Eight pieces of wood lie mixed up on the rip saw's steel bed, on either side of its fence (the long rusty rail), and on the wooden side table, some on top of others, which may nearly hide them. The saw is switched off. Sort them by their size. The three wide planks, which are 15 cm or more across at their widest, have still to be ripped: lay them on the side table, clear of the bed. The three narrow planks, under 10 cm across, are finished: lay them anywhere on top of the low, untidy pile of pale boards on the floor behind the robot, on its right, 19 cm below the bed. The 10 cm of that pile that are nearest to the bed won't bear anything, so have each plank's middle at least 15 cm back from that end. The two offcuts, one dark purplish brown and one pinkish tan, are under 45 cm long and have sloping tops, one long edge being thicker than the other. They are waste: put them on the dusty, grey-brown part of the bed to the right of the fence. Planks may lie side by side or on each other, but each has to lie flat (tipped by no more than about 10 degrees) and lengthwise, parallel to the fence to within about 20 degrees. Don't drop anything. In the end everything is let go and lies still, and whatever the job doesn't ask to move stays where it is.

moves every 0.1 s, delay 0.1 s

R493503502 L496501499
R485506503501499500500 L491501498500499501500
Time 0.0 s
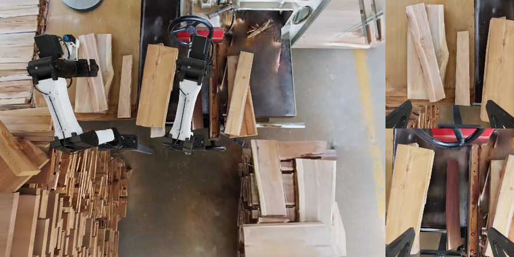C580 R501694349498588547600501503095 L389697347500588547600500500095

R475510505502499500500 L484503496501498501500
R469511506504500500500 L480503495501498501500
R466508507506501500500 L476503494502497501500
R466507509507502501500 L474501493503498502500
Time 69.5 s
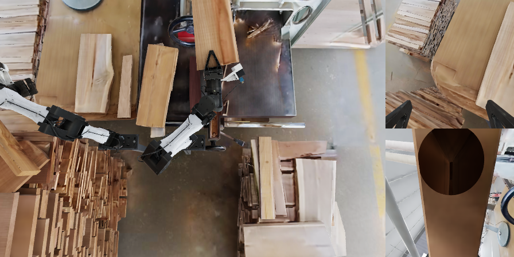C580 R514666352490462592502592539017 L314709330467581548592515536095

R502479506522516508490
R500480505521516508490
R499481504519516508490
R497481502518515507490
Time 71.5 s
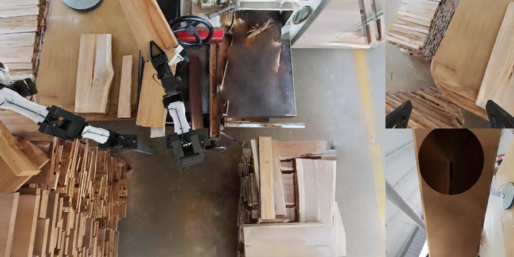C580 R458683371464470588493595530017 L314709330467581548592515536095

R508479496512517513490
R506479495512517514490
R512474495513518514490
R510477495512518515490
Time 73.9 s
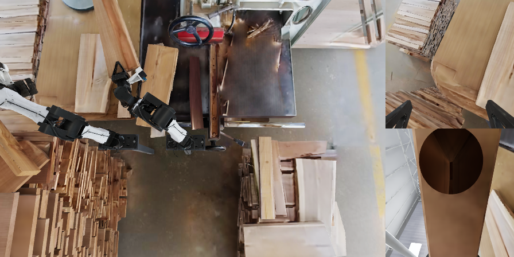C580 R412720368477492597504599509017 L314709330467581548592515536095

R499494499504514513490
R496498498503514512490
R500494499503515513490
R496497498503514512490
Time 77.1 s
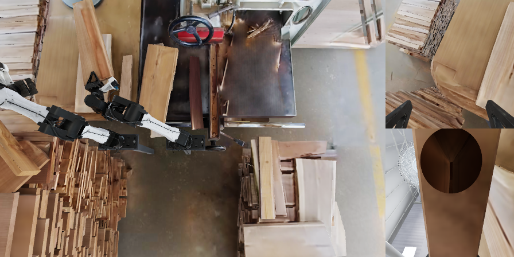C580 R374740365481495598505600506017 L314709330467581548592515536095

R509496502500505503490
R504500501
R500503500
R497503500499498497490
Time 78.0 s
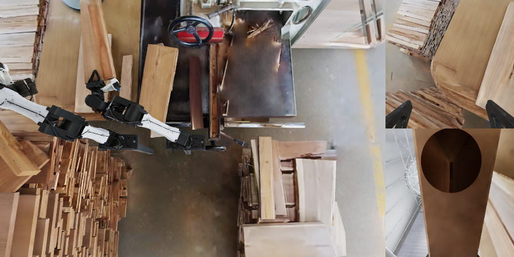C580 R378739366489493599499600507017 L314709330467581548592515536095

R488517499493498497490
R488518499493498498490
R488520498492499498490
R490522498492500497490
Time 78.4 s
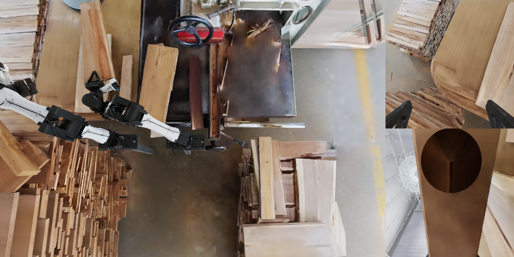C580 R375742366486499599501600501017 L314709330467581548592515536095

R491525499491501496490
R495526499492502496490
R498527500492503496490
R503526500494504496490
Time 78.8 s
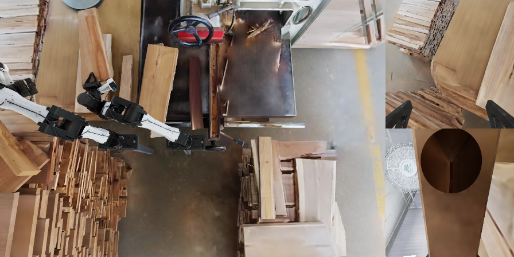C580 R370747365481509598503600492017 L314709330467581548592515536095

R506523501496506497490
R508516502498506498490
R508511502499507499490
R509508503500507500490
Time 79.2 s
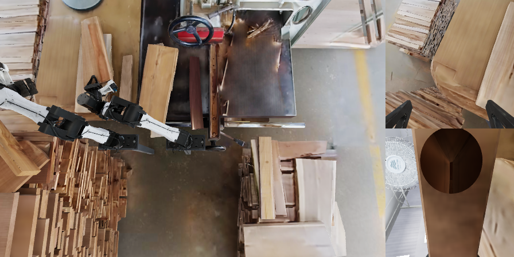C580 R369753365480514597506599487017 L314709330467581548592515536095

R509506503501508500490
R510509503500508499490
R510512503500508498490
R511511502500508498490
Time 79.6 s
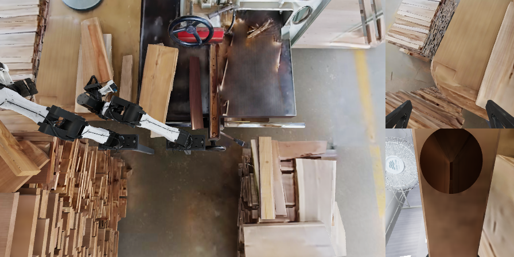C580 R368754365480514597503599486017 L314709330467581548592515536095

R512511502500507497490
R512510502501507496490
R512510502501507496490
R512510502501507495490
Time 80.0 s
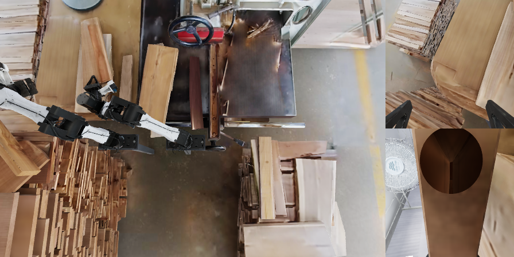C580 R368754365480514597502599486017 L314709330467581548592515536095

R513510502501507495490
R512510502501507495490
R512509502501507495490
R512508502500507495490
R512507502500506495490
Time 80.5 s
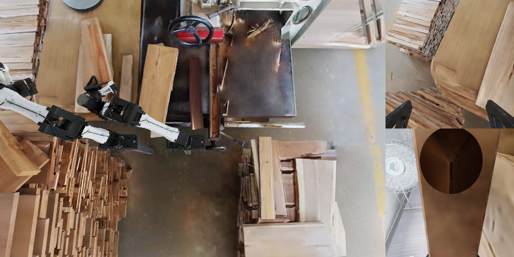C580 R368755365481514597501599486017 L314709330467581548592515536095

R511506502500505495490
R508505502500503496490
R505505501499502497490
R502504500
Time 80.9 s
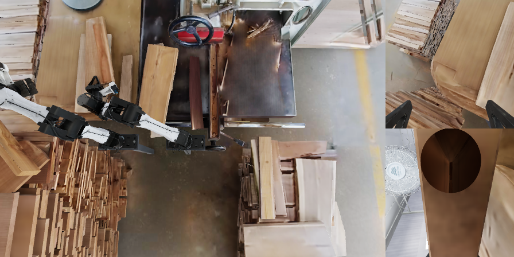C580 R371755365486513598503599487017 L314709330467581548592515536095

R500504499
R500504499
R501504499
R501503500
R501503500
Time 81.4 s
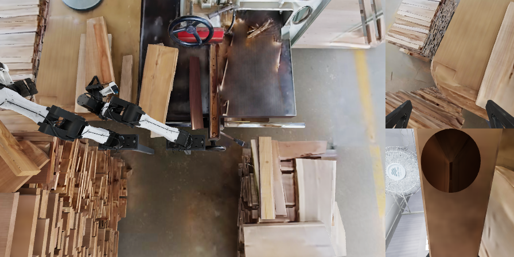C580 R371755365486513598503599487017 L314709330467581548592515536095

R500503499
R500503499
R500503499
R500503500
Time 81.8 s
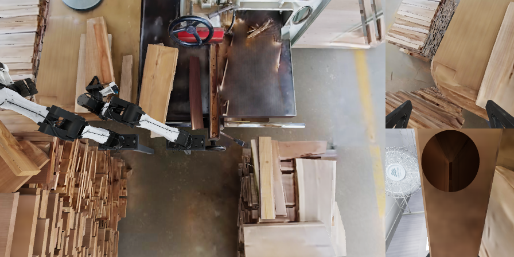C580 R371755365486514598503599487017 L314709330467581548592515536095

R500503500
R500502499
R500503500497499497514
R500504500494499497500
R499504501491498496521
R495497501491498500509
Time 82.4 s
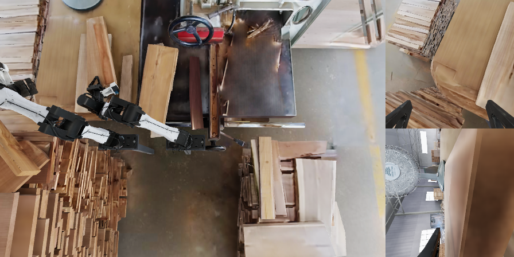C580 R372759365489518598510598483032 L314709330467581548592515536095

R492493500489496499517
R490492499487495498513
R491494495487492499512
R493498490487490499505
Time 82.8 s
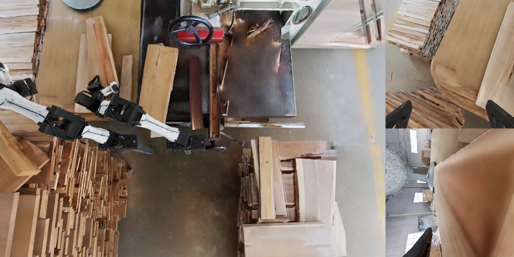C580 R373761365491529595518595473052 L314709330467581548592515536095

R495499483488488502500
R497499478488487505500
R498498475489487507500
R497497474491487509500
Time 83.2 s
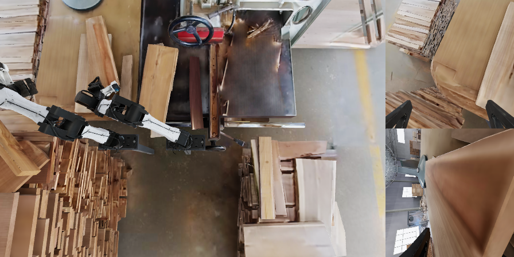C580 R375762362485540591525590464056 L314709330467581548592515536095

R494497473492487509500
R492497473494488510500
R489496475495489510500
R488496481496491510500
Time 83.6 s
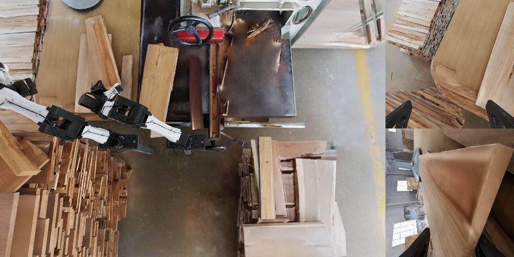C580 R377762357479543588526589462056 L314709330467581548592515536095

R488496482496491509500
R488496483496491509500
R489496481495491509500
R489496480495491509500
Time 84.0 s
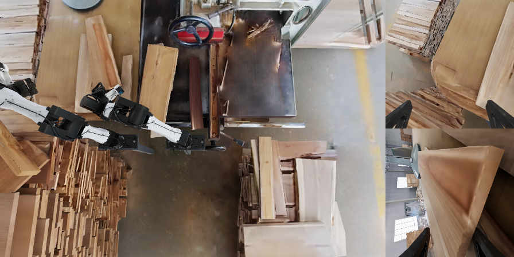C580 R378762354476544586526589462056 L314709330467581548592515536095

R489496480495491509500
R489497483496492508500
R491501487496493507500
R492504489496494506500
